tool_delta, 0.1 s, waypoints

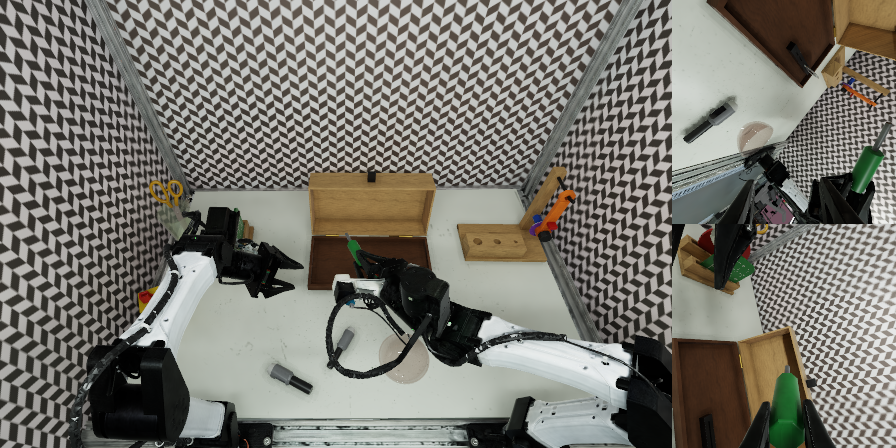R 40 615 405, -57 19 80, 22 -90 37, 22. L -104 675 405, 78 60 16, 42 -70 58, 47. Camera 879, -1 77 63, 100 2 0

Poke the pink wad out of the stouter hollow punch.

R501502499500501500478 L485348506559550463501
